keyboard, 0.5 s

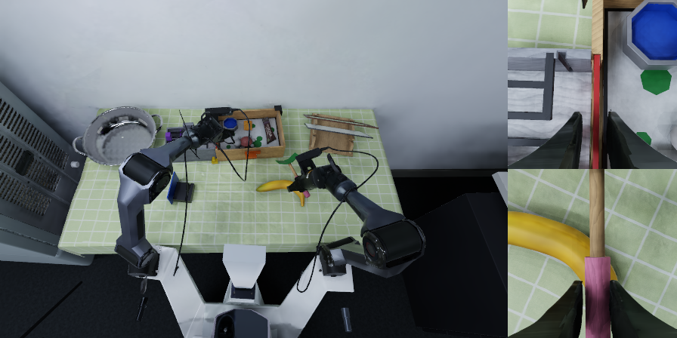R 182 849 388, -13 94 31, 91 -1 41, 16. L -129 849 581, -4 89 46, 100 0 9, 17. Camera 938, 2 89 46, 100 -2 0

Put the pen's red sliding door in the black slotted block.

R> a45 f1 s4 q13 x16 L> x17
